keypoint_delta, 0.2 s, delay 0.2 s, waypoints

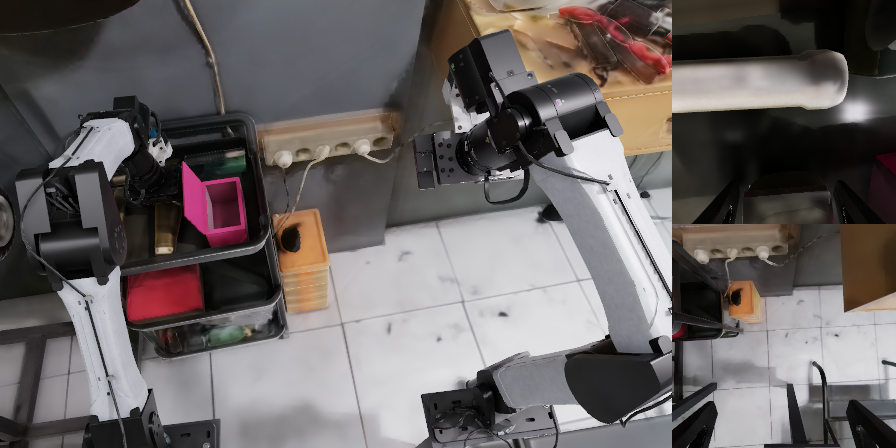R 178 538 424, -6 89 46, 99 -1 15, 95. L -313 827 550, 11 99 9, 99 -12 7, 68. Camera 848, 2 85 52, 100 -2 0

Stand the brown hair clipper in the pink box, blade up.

R500500500 L500500499443507499558493507
